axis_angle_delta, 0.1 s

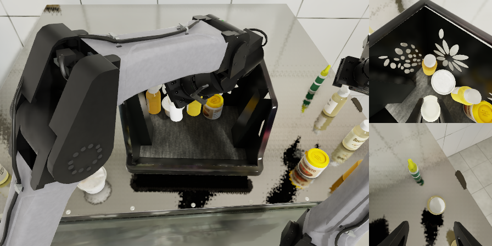R 374 -504 132, 53 -31 -79, -50 -87 0, 58. L 370 -48 149, 62 37 -69, 54 -84 4, 19. Camera -74 3 556, 63 -12 -76, -12 -99 5

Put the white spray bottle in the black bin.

right position: 0.7 -1.1 0.1; rotation: -0.47 -0.88 -0.01 1.7; gripper: 5.9
left position: 0.5 1.9 -1.2; rotation: 0.84 -0.33 0.43 4.5; gripper: 0.0
